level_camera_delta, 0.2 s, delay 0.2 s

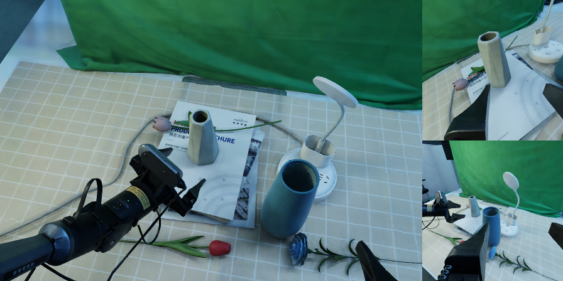R 251 472 149, -26 25 93, 96 2 26, 99. L -56 635 350, 54 44 72, 72 20 -66, 87. Camera 771, 0 84 55, 100 0 0

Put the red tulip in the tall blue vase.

R500500500500500500501 L501506468488516534501
